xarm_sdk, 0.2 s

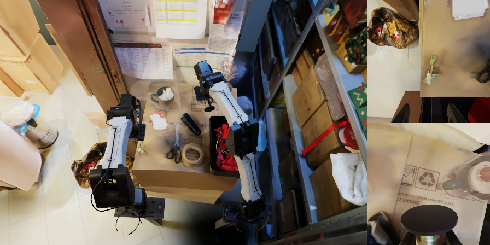R 510 -40 141, 43 -3 -90, 23 -96 14, 28. L 264 263 146, 13 4 -99, 0 -100 -4, 46. Camera -122 42 979, 49 2 -87, 5 -100 1
right.set_servo_cartesian([509.6, -39.9, 141.4, 171.2, -24.0, 17.3])
right.set_gripper_position(254)
left.set_servo_cartesian([264.0, 263.2, 146.2, -177.6, -7.7, -0.1])
left.set_gripper_position(411)

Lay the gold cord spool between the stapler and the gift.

right.set_servo_cartesian([536.0, -22.8, 131.9, 168.4, -26.5, 19.9])
right.set_gripper_position(188)
left.set_servo_cartesian([263.8, 263.2, 146.2, -177.6, -7.7, -0.1])
left.set_gripper_position(414)
